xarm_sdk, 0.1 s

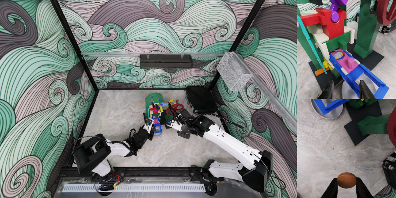R 225 -152 170, 40 6 -91, 86 -35 36, 29. L 279 32 112, 82 -47 -32, -50 -86 -1, 40. Camera -126 57 887, 64 0 -76, 0 -100 0
right.set_servo_cartesian([224.6, -151.7, 170.2, 158.7, -11.2, 72.1])
right.set_gripper_position(268)
left.set_servo_cartesian([279.1, 31.8, 112.3, -177.3, -71.3, -32.8])
left.set_gripper_position(367)

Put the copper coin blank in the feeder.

right.set_gripper_position(0)
left.set_servo_cartesian([282.4, 23.4, 113.8, -179.9, -74.6, -33.7])
left.set_gripper_position(374)
